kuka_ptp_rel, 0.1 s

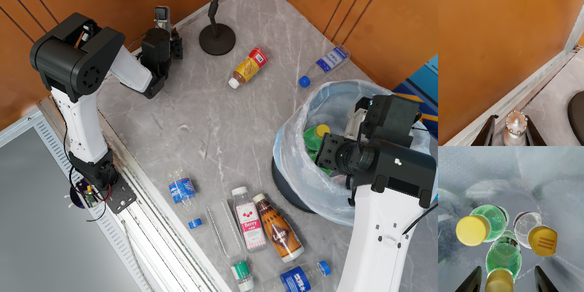R joints 31 131 137 -75 -1 -1, 440 -34 168, 28 20 -94, 54 -84 -1, 56. L joints 23 115 38 58 -23 -6, 397 543 45, 64 70 -31, 73 -68 -2, 31. Camera 148 -1 747, 18 23 -96, 77 -63 0

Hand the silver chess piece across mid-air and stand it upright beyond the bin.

R: PTP_REL {A1 -0.01, A2 0.08, A3 0.13, A4 -0.06, A5 0.00, A6 -0.01}
R: GRIP(56.0)
L: GRIP(19.7)
